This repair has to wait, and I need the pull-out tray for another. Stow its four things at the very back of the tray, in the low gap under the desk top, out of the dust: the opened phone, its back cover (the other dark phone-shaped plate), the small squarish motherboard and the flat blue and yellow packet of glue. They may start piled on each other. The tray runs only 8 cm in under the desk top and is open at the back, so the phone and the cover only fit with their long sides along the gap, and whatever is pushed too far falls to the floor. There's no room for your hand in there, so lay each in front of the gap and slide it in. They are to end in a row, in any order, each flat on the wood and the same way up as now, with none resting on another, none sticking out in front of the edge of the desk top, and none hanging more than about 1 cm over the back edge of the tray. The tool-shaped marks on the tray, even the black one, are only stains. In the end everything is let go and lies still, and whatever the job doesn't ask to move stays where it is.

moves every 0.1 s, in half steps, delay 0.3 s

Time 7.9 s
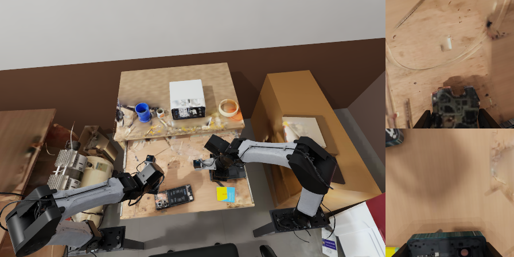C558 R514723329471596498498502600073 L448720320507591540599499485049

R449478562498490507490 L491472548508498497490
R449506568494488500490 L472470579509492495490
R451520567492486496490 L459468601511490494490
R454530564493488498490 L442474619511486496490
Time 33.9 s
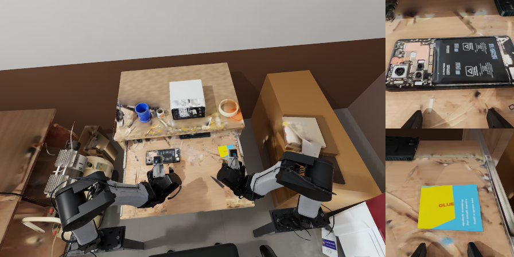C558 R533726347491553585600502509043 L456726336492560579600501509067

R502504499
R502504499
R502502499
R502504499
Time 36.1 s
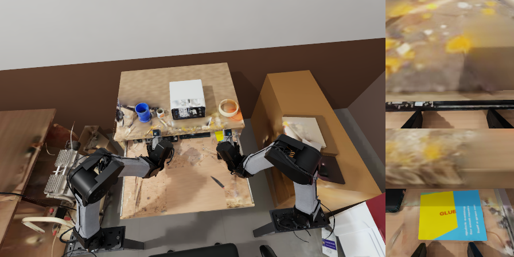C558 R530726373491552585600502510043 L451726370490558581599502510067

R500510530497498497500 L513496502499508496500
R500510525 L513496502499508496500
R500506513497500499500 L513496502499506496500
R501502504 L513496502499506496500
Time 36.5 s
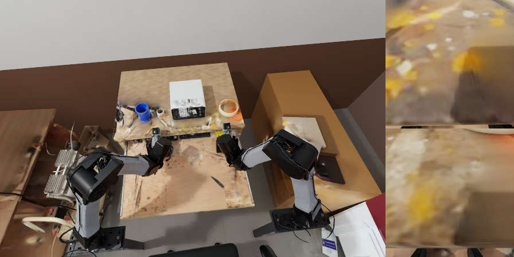C558 R529726381491552585599502510043 L450726372491558581599502510067

L513496502499506496500
R501504497 L511496501
R501504497 L502484482499500498500
R501502497 L496472463
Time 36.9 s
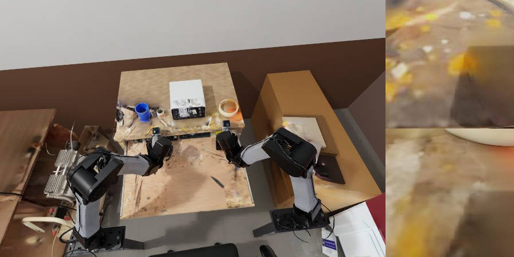C558 R529726383491553585599502510043 L451726372492559581600502509067

R501504497 L489464424495496504500
R501504497 L485458393492494509500
R514502472497504497500 L481440376493494511500
R524502447496508493500 L469426371495494510500
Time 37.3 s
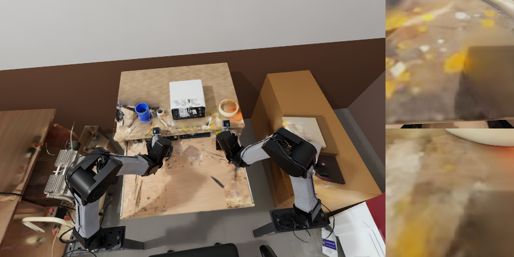C558 R529726383491553584599502510043 L451725370493560580600501507067

R535482410492508490500 L449418376499494509505
R541462385492508488500 L437416384501494508505
R532432373492506490500 L435438391503494508514
R522402378498504494500 L436458395503494508511
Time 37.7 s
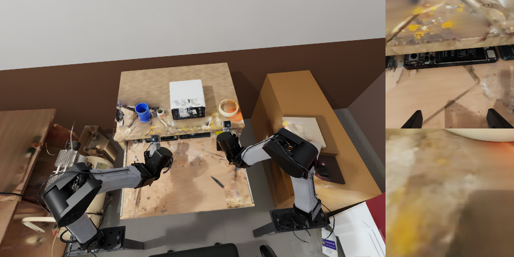C558 R530726382492553584600502509043 L453716355496562578600502503067

R501370398504504507509 L448488410502496506516
R488354411509504514509 L458504428504496505510
R486380416508504516526 L469512460504494505508
R480402418508504518521 L477512482504494505500
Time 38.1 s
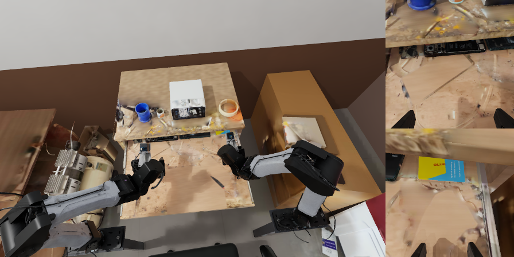C558 R535720359495562578599491513045 L448701336501560580600499500084

R481438432508502518529 L480506496503492503500
R479462446508502518518 L480504498503492503500
R480466477512506521515 L480504498503492503500
R480464498512506523506 L482504498503492503500
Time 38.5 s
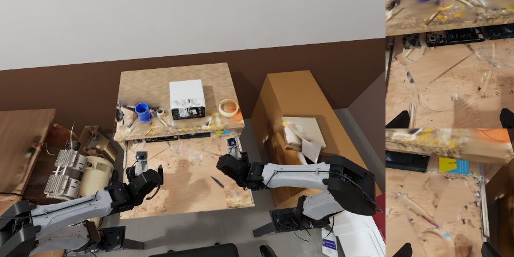C558 R532706343490564576598493519076 L447701330502560580600499498094

R483462512514508523500 L482504498503494503500
R484462514513508521500 L482504496504494505500
R483462512513506521500 L484504497504494505500
R483462512513506521500 L487500498503494503500
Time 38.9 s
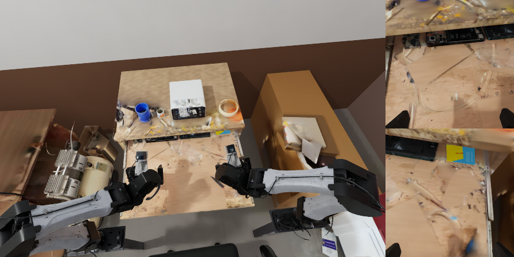C558 R531707337489565575598493521094 L447701330502560580600499498094

R482462510513506521500 L492498501
R482462510513506521500 L495498498
R483462512513506521500
R486466509512504517500
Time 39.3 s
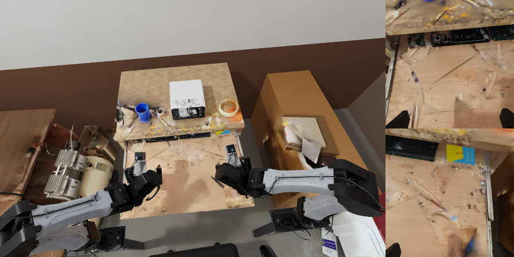C558 R531707337489565575598493521094 L445702330499560580600500501094

R489474506509502514500
R492488503504500507500
hold
R499504498
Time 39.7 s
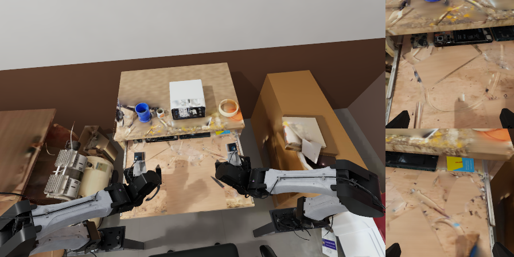C558 R529703339486560579598499518094 L444702330498559581600501502094

R501506497
R501506497
R502506499
R502504499
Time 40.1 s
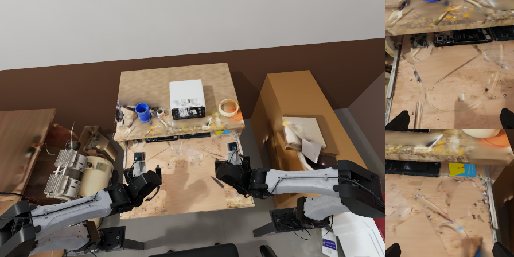C558 R528701339485558580598502517094 L444702330498559581600501502094

R502504499
R502504499
hold
hold
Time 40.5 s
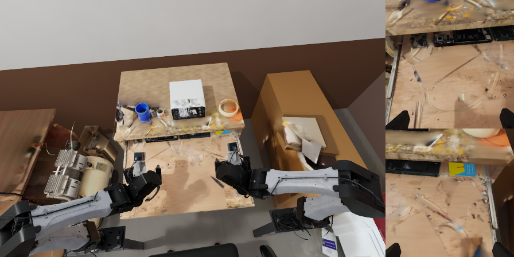C558 R528701339485558580598502517094 L444702330498559581600501502094

hold
hold
hold
hold
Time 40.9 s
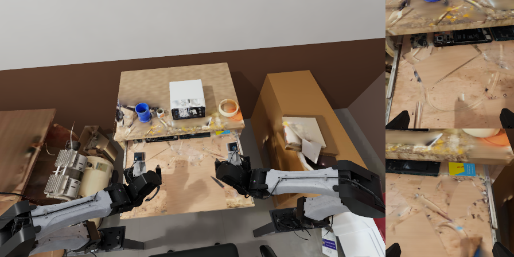C558 R528701339485559580598502517094 L444702330498559581600501502094

hold
hold
hold
hold
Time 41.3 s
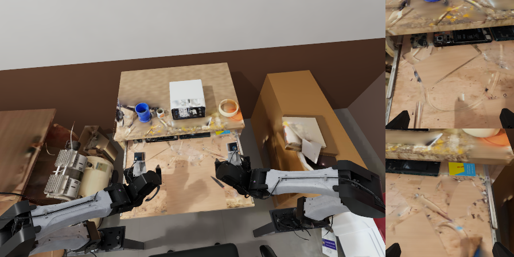C558 R528701339485559580598501517094 L444702330498559581600501502094

done
